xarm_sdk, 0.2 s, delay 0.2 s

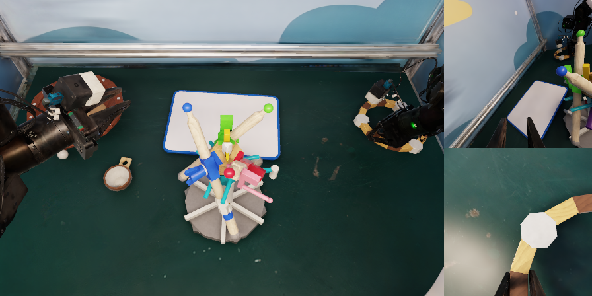R 468 -381 48, 32 35 -88, 58 -81 -11, 18. L 347 168 315, 68 -72 -12, -69 -58 -42, 24. Camera 4 10 703, 54 -1 -84, -1 -100 1
right.set_servo_cartesian([467.9, -381.0, 48.0, -173.0, -27.6, 32.5])
right.set_gripper_position(155)
left.set_servo_cartesian([347.5, 167.7, 314.9, -105.5, -63.9, -122.6])
left.set_gripper_position(212)

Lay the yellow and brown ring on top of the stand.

right.set_servo_cartesian([441.9, -332.9, 119.5, -167.8, -28.2, 18.6])
right.set_gripper_position(0)
left.set_servo_cartesian([322.4, 138.8, 324.8, -113.9, -53.8, -113.0])
left.set_gripper_position(211)
